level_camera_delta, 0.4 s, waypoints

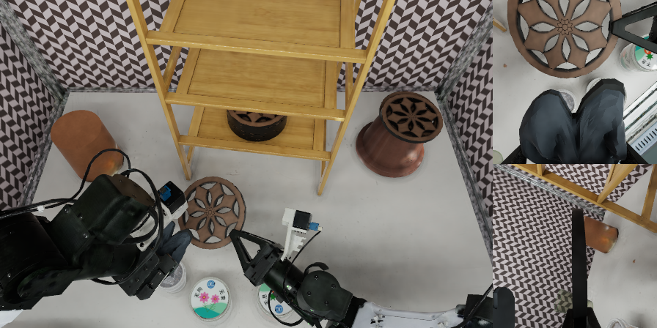R -24 631 219, -73 0 68, 28 91 30, 9. L -150 558 169, 27 92 29, 74 0 -67, 73. Camera 830, -1 86 51, 100 1 0

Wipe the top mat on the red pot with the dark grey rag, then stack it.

R500496499501499501491 L500500500500500500459
